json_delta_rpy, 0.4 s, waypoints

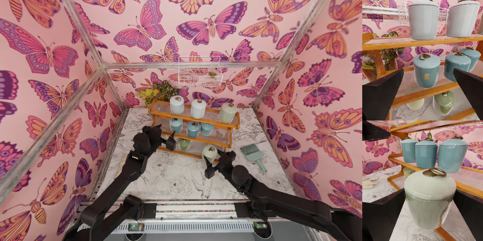R 233 -87 166, 83 52 -19, 53 -85 0, 71. L 336 146 259, 85 -50 -16, -51 -86 0, 86. Camera -48 69 800, 63 0 -77, -1 -100 -1

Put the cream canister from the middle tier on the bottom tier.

{"right": {"position": {"x": -11.4, "y": 21.4, "z": -41.3}, "rotation": {"roll": 0.2, "pitch": 0.5, "yaw": 4.0}, "grip": 0.68}, "left": {"position": {"x": 0.0, "y": 0.0, "z": 0.1}}}
